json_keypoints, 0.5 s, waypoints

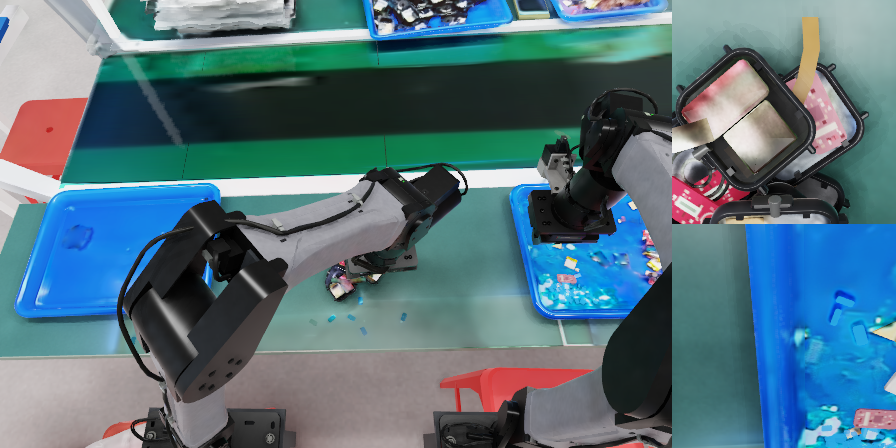R 284 -293 97, 4 -1 -100, -1 -100 1, 30. L 266 -24 47, 17 12 -98, 16 -98 -9, 62. Camera -3 0 702, 46 5 -89, 2 -100 -5
{"right": {"points": [279.3, -292.0, 217.4, 284.5, -268.1, 97.3, 283.9, -318.0, 97.7]}, "left": {"points": [245.2, -38.3, 164.4, 272.4, -64.4, 43.4, 259.0, 15.9, 50.6]}}

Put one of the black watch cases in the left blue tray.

{"right": {"points": [273.2, -287.2, 230.8, 279.2, -263.6, 110.7, 279.9, -313.5, 111.3]}, "left": {"points": [246.8, -35.0, 156.1, 274.4, -61.9, 35.2, 260.7, 19.1, 42.2]}}
